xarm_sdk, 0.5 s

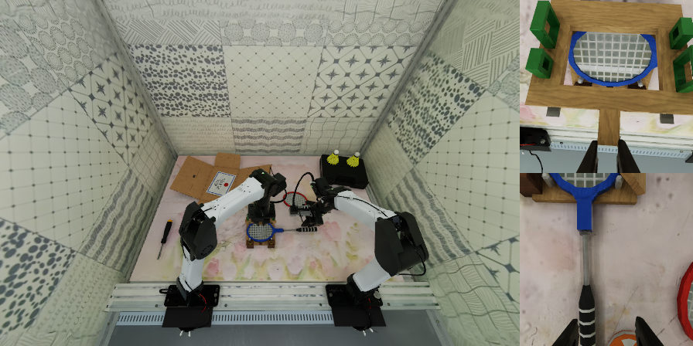R 280 -145 67, 1 42 -91, 100 4 3, 45. L 230 46 141, -16 2 -99, 3 -100 -3, 16. Camera -94 53 859, 63 0 -77, 0 -100 0
right.set_servo_cartesian([279.5, -145.4, 67.3, 178.0, -24.5, 93.2])
right.set_gripper_position(420)
left.set_servo_cartesian([229.9, 46.0, 140.9, -178.5, 9.2, 1.9])
left.set_gripper_position(146)

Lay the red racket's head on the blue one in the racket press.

right.set_servo_cartesian([395.8, -197.7, 122.1, 175.0, -8.0, 82.2])
right.set_gripper_position(432)
left.set_servo_cartesian([198.7, 44.5, 109.0, -178.6, -16.7, 2.5])
left.set_gripper_position(0)
